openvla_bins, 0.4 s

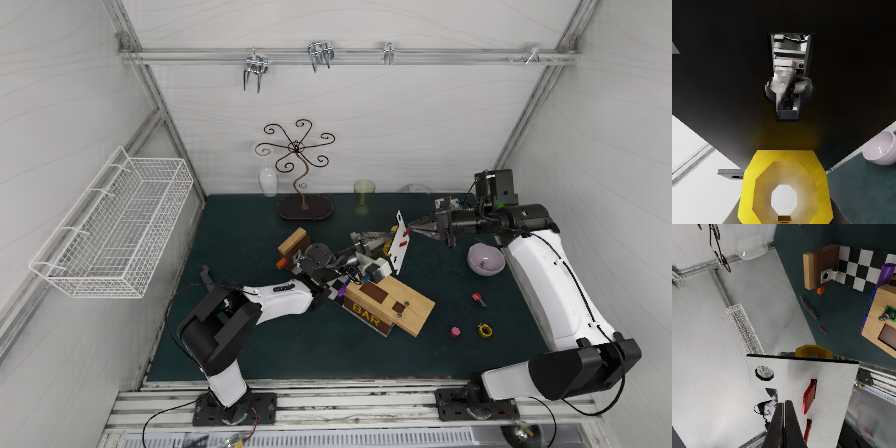R 181 5 692, -89 8 44, 28 87 41, 0. L 136 41 710, 91 -40 -4, 39 85 35, 32. Camera 887, 1 -65 -76

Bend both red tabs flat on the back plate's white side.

128 157 114 128 128 128 0 129 129 127 129 129 131 0
